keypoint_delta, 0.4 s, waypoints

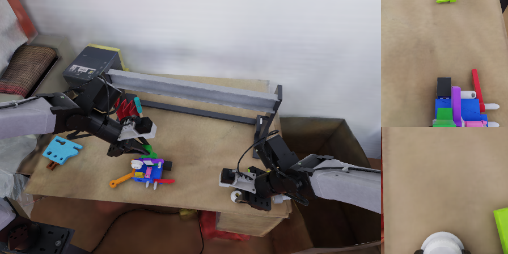R 138 656 231, -49 87 8, 15 0 99, 29. L -123 565 328, 71 70 -8, -13 2 -99, 14. Camera 673, 0 81 58, 100 0 0

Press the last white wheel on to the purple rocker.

R480444482519504580515481552 L493515493484514505480517478
